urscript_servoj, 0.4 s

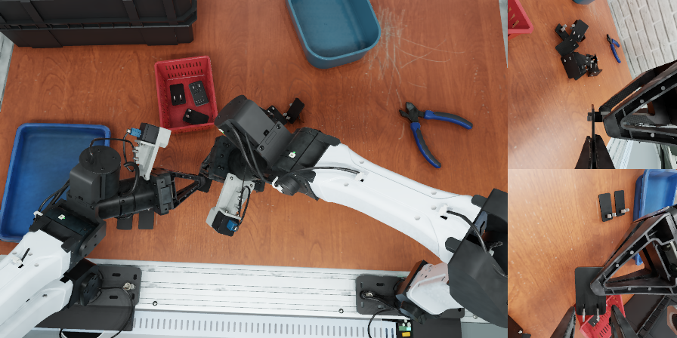R joints 55 96 67 -28 -16 -111, 201 70 124, 6 59 -80, 14 79 60, 33. L joints -25 51 10 8 38 -38, 184 100 109, 34 -84 -43, -33 -53 78, 2. Camera 8 4 855, 26 -1 -96, 4 -100 2
servoj([0.9679, 1.6768, 1.1686, -0.4819, -0.2815, -1.9374]) # right
rq_move(166) # right
servoj([-0.4368, 0.8873, 0.1771, 0.1480, 0.6604, -0.6695]) # left
rq_move(251) # left

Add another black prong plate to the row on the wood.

servoj([0.9691, 1.6753, 1.1640, -0.4790, -0.2659, -1.9320]) # right
rq_move(223) # right
rq_move(255) # left
